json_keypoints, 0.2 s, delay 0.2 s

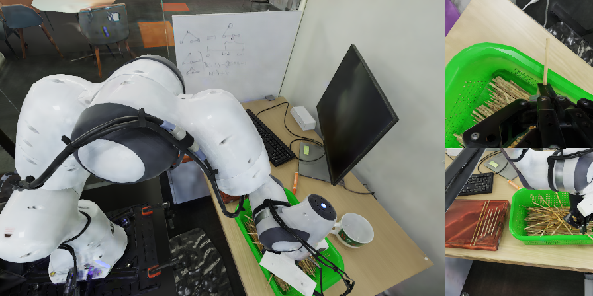R 503 -229 110, -17 -12 -98, -62 78 1, 3. Camera 249 -327 875, 25 62 -74, 95 -31 6
{"arm": {"points": [523.4, -214.6, 227.2, 510.7, -238.4, 109.6, 496.2, -220.1, 109.8]}}

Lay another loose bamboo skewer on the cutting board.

{"arm": {"points": [536.3, -165.0, 312.6, 526.1, -183.2, 194.0, 516.4, -165.6, 193.8]}}
